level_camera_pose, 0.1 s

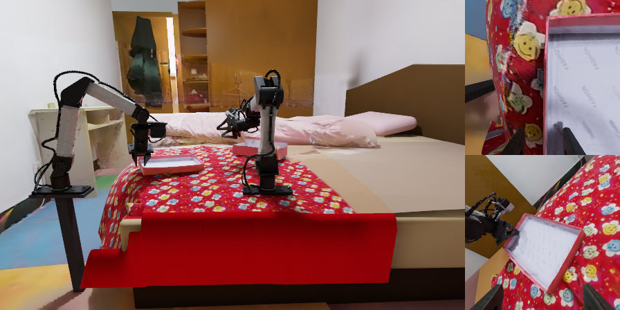R -57 216 1266, -95 30 8, 26 63 73, 69. L -426 341 1126, -22 94 27, 89 7 45, 33. Camera 404, 0 26 97, 100 0 0
R486554567405530508526563573069 L394585531478594527589507545033

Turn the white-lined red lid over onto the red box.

R486554567405530508526563573070 L394585532479594527589507545030
